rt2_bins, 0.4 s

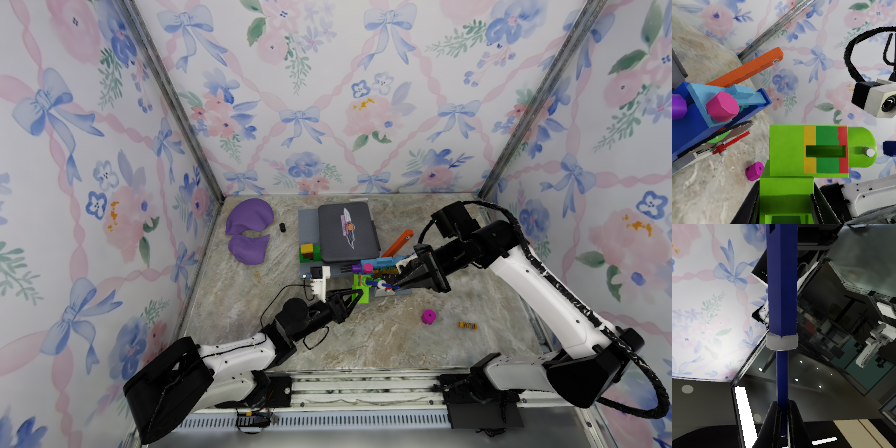R 141 -46 371, -39 90 -17, -70 -41 -59, 6. L 200 28 204, 51 -86 -2, -49 -31 81, 30. Camera -116 85 900, 62 -1 -78, -1 -100 0

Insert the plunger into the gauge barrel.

0 130 127 123 129 126 130 255 128 128 128 128 128 128 210
